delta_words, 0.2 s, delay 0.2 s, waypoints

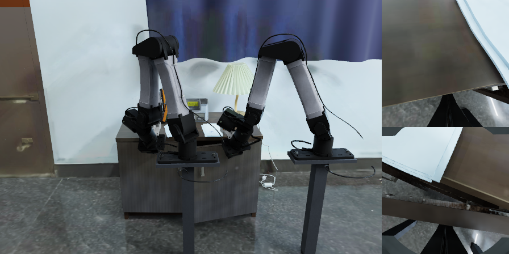R 150 581 1223, -22 81 55, 92 -2 40, 0. L -142 572 1247, 16 75 64, 99 -8 -15, 0. Camera 691, 0 35 94, 100 1 0

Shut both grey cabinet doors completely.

R left 14 up 16 away 36 tipaway 10 cw 1 tipleft 5 L left 8 up 8 away 18 tipaway 3 ccw 1 tipleft 3
